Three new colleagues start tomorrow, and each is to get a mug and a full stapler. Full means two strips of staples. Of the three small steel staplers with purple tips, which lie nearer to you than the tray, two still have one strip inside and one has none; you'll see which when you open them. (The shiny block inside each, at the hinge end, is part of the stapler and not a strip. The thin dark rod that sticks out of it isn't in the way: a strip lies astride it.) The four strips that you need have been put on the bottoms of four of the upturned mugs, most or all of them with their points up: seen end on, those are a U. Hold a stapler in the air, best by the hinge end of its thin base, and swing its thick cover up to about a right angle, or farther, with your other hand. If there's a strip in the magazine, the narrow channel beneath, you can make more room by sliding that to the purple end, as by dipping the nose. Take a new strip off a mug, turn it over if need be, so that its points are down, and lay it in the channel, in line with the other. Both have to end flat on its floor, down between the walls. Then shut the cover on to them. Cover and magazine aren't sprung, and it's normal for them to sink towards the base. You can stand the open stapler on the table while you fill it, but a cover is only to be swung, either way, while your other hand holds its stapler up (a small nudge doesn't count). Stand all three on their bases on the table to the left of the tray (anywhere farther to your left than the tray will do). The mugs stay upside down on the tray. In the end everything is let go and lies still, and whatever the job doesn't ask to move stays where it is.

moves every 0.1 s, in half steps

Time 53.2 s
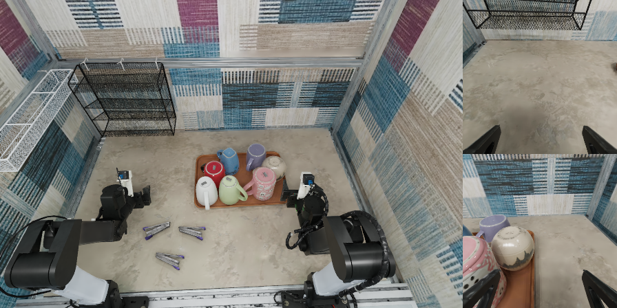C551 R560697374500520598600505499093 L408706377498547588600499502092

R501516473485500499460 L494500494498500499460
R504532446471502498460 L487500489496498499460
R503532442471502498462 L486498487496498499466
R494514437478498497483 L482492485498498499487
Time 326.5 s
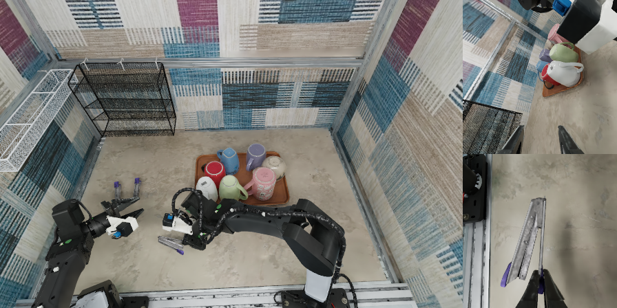C551 R463705322441580489509519598006 L432677341574524563515586450039

R536472489459486509496 L545520437490506518500
R533468484458484511496 L545518437493506519500
R533464484458482511496 L546512442495508520500
R534468486458484511496 L544510445498508518500
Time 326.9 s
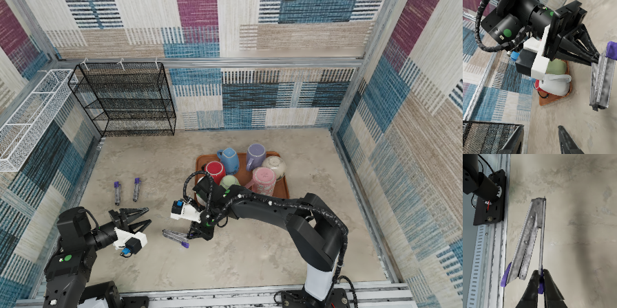C551 R466699324436572474504536593006 L441676330576529558501588453039

R541474493455486508496 L540514463493512514500
R543486487454486503496 L534514482487512513500
R541494485455486501496 L530512491486514510500
R531506477463486498496 L517508500491508507500
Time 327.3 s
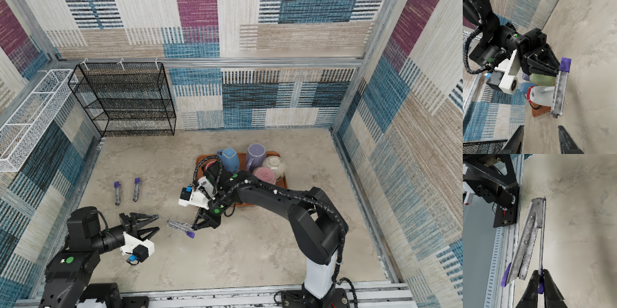C551 R471693328433564464500549587006 L448678326579536549492586449039

R527508478466488499496 L510508501494506504500
R524508481470488500496 L509508503494506504500
R522506484472490501496 L513506505493510502500
R523506489475492500496 L513504505493510502500
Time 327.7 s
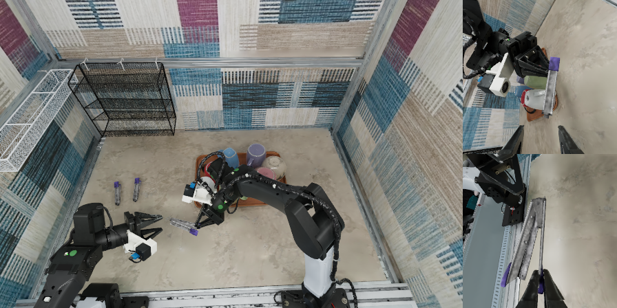C551 R473692329433560457496555583006 L449680326580540544488583446039

R521506488475492500496 L511502504495510502500
R519506488475492500496 L515498501496510501500
R519508488473492499496 L513498500496510501500
R517510482475494498496 L509498499498508499500
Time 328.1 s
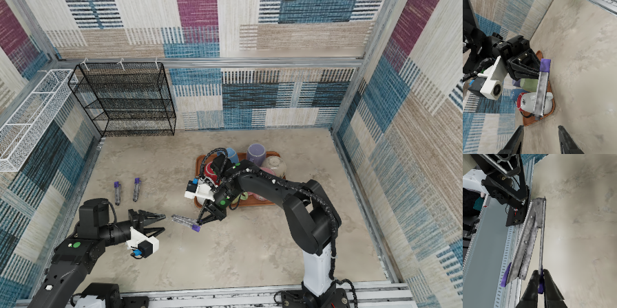C551 R474691330432557454494558581006 L451680327582542539485581444039

R515512480478494497496 L505496498
R512512477480494497496 L504494495
R510514478482494498496 L504492495
R509514480482496498496 L504492495
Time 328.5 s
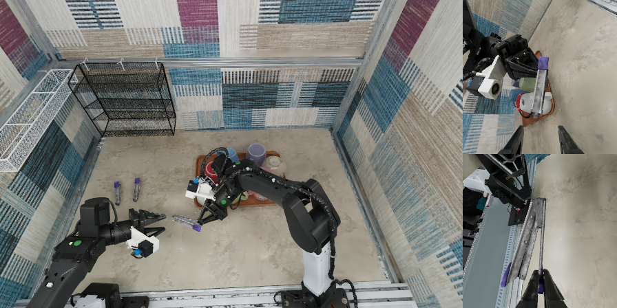C551 R474690330432556452493560580006 L451681327582543539484581444039

R509516480482496496496 L504492495
R510514482484498497496 L503494497
R508508488489498496496 L503496497
R505504491492500497496
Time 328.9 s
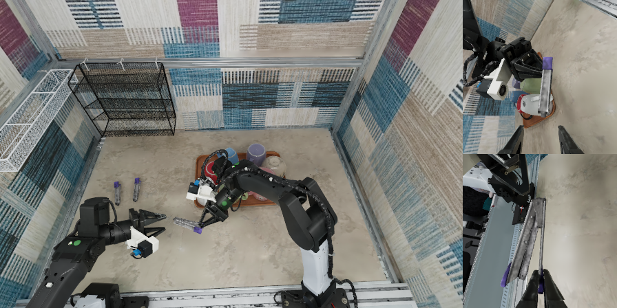C551 R475692329433554448492564576006 L451680326582542538484581444039

R504504495
R501502496
hold
R501504498
R501504498
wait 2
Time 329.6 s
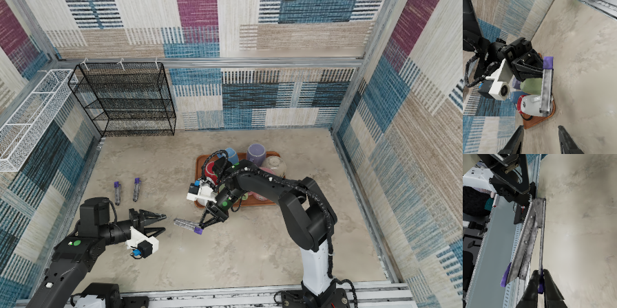C551 R476692328434553447493566575006 L452680326583542537484581444039

hold
hold
hold
hold
L511508506491506501500
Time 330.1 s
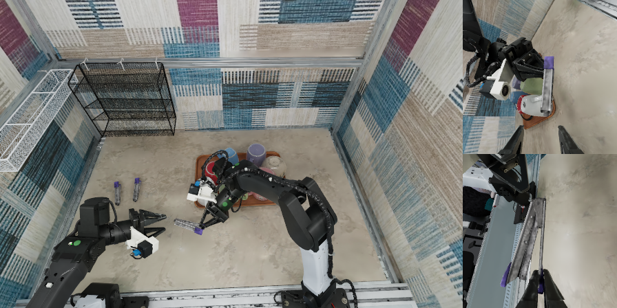C551 R476692328434553447493566575006 L452680326583542537484581444039

L522518510484512503500
L531524513480518504500
L530526510482516504500
L525518508488514504500
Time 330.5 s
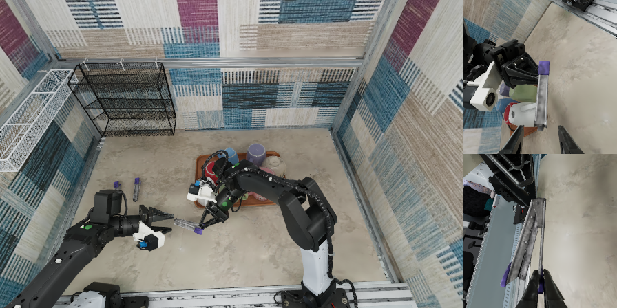C551 R476692328434553447493566575006 L457684328585547524478573436039

L519512507494512504500
L514508507499510504500
L513512505497508503500
L514514503495508502500
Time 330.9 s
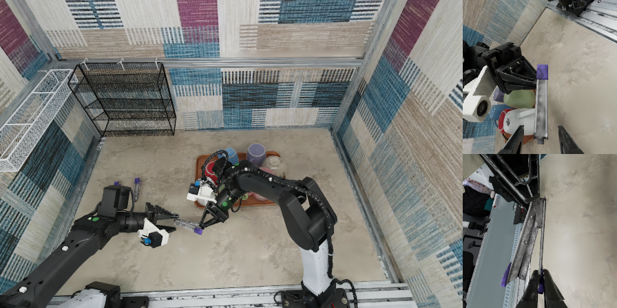C551 R476692328434553447493566575006 L459685328585549518473571434039

L513512505497508503500
L515510505497510503500
L509508505499506502500
L504506501
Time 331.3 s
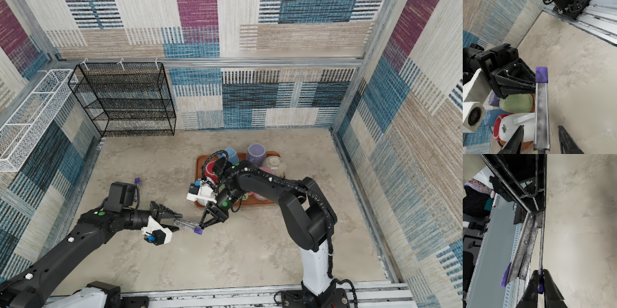C551 R476692328434553447493566575006 L461686329586550513470569434039

L500504500502502501461
L500504500502502501461
L500504500502502501483
L500504500502502501485
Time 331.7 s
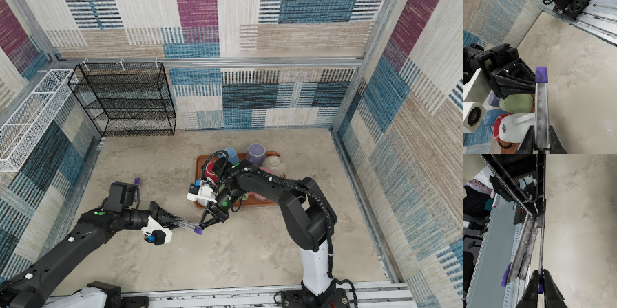C551 R476692328434553447493566575006 L461686329586550513470569434016

L500504500502502501485
L500504500500502500485
L500504500
hold
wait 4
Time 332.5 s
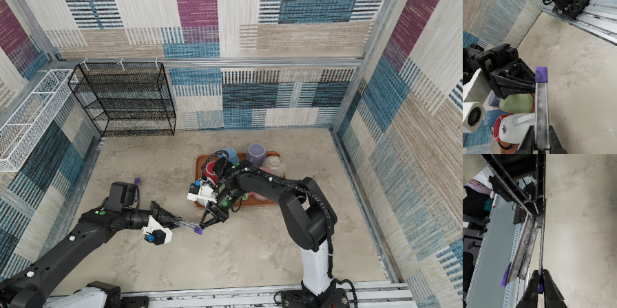C551 R476692328433553448494566575006 L462686329586550513470569434016

hold
hold
L499502497
L499502496
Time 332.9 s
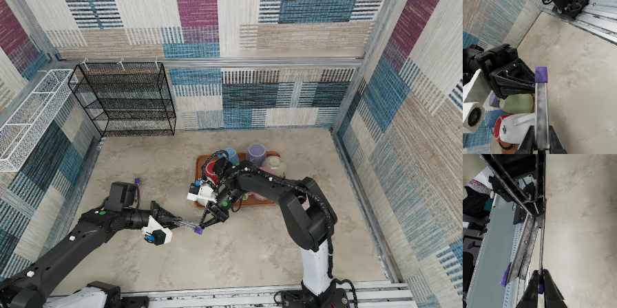C551 R476692328433553448494566575006 L462686329586550513470570435016

L499502496
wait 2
R500498500502498501514
R500498500502498501510
R500498500502500501507
L501498503
